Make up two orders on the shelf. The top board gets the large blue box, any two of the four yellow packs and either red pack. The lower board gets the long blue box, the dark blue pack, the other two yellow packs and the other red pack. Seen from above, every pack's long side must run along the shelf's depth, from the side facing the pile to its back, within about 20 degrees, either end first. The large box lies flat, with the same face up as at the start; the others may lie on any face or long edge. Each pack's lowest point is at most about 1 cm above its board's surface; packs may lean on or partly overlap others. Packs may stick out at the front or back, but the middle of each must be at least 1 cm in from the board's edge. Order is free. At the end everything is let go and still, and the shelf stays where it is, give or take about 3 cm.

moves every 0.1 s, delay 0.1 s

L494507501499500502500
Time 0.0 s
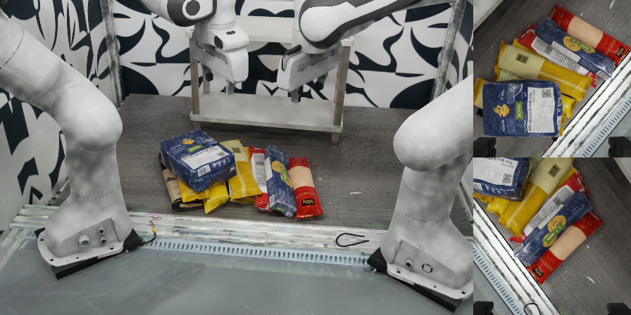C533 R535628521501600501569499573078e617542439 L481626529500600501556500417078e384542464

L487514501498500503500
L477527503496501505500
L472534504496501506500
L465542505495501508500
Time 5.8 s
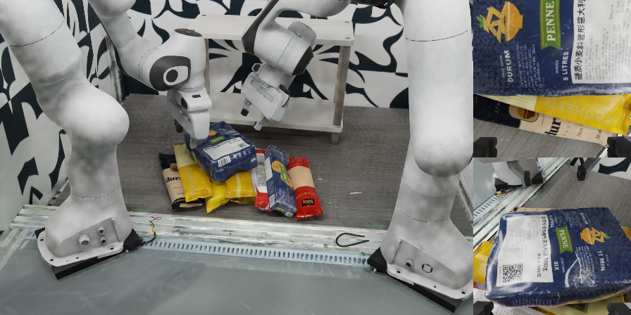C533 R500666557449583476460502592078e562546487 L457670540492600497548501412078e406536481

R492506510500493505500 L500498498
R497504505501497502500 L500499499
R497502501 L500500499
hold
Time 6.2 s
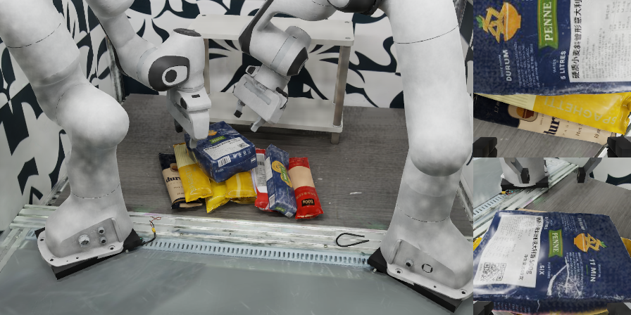C533 R497668560447580472453499588078e557550491 L457669539493600497548501412078e405536480

hold
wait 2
R502509502499499500500 L501508500
R503518503498498499500 L502517501499499499500
R501526504 L503525501
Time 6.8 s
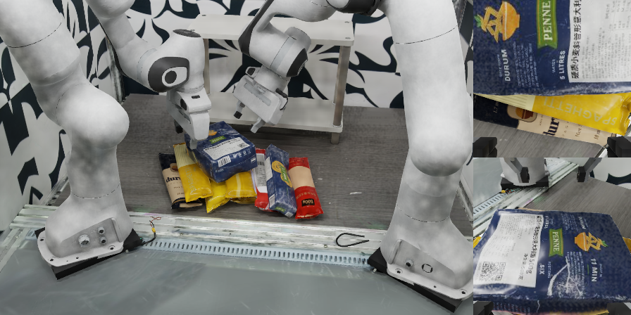C533 R498670561447580471452500588078e556551492 L458671539493600497548501413078e406536482

R498523503 L503523502
R498518501 L502517502499499500500
R500509501 L501509502
R498508501 L502508502
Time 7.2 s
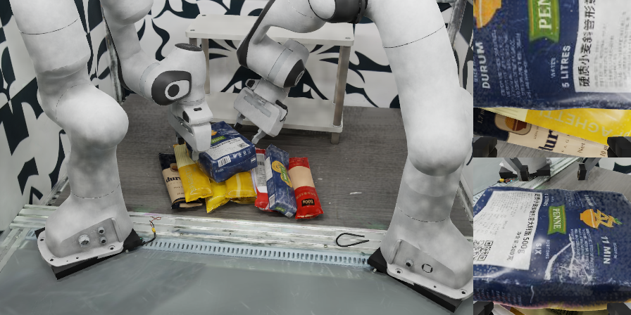C533 R498679561448580470451501587078e551556495 L458679539494600496550499413078e416536491

R496508500 L502508502
R496511499 L502510502
R497510500 L502508502
R498506500 L502506502
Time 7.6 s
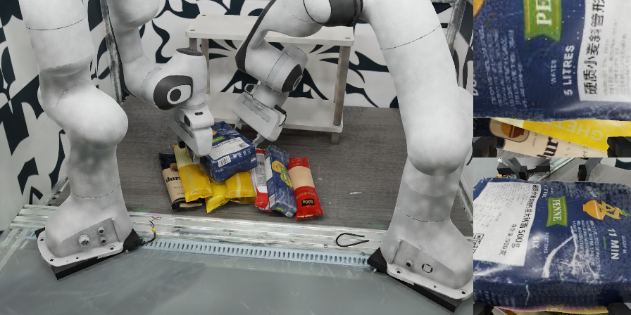C533 R497683561448580470451501587078e549557496 L459682539494600496550499413078e419537494

R498506500 L502506502
R497507499 L502507503
R496507499 L502507503
R497504500 L501504502
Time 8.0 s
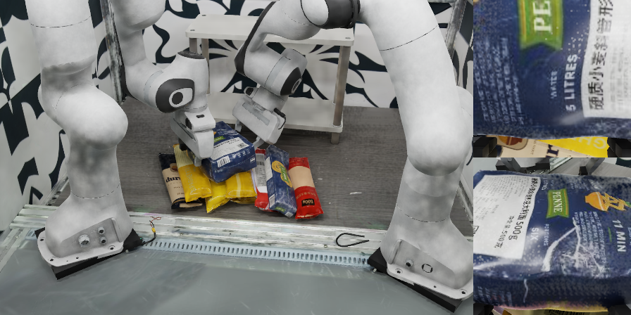C533 R497685560448580470451501587078e548559497 L460685540494600495550499413078e422538497

R498501501
hold
hold
hold
R496501499 L503500502
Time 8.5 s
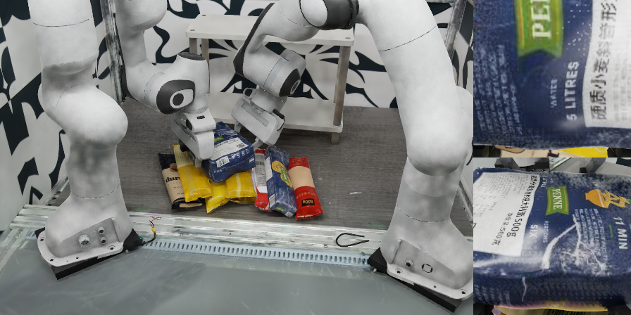C533 R496685560448580470451501587078e547559497 L460685540494600495550499413078e424538498

R491502496499499500500 L507500504
R488501493 L511500506
R486500492 L514500508
R486499492 L514499508
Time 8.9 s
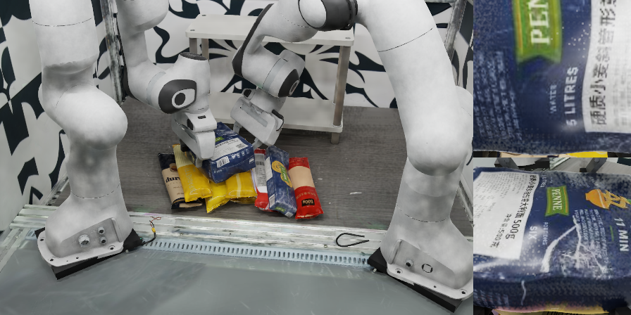C533 R496686560449580470451501587078e547560497 L460686540493600494550498413078e424538498

R487499492 L512499507
R488498492 L510498506
R489498493 L509497506
R489494493 L508493505
R490490493 L508489505
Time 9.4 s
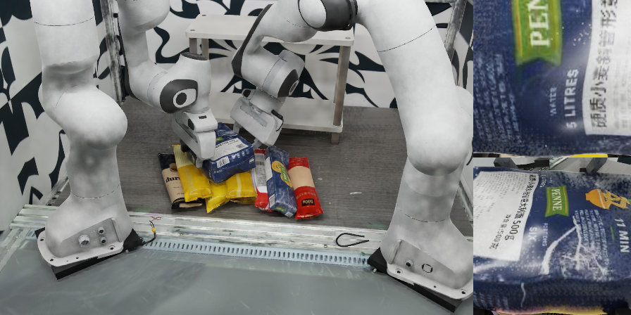C533 R495686560449581470451501587078e547559497 L460686540493600494550498413078e424538498

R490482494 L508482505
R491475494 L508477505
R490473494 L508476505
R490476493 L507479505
